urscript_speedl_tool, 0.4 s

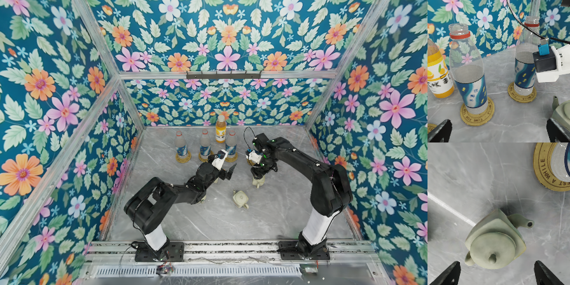R 231 786 434, -2 100 5, 78 -1 63, 72. L 59 724 471, 61 18 77, 78 0 -62, 92. Camera 888, -1 78 63, 100 1 0

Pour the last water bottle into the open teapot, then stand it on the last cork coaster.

speedl(in_tool([0.005, 0.003, -0.047, -0.03, 0.13, 0.00]), a=5) # right
rq_move(56) # right
speedl(in_tool([0.000, 0.000, 0.000, 0.00, 0.00, 0.00]), a=5) # left
rq_move(0) # left
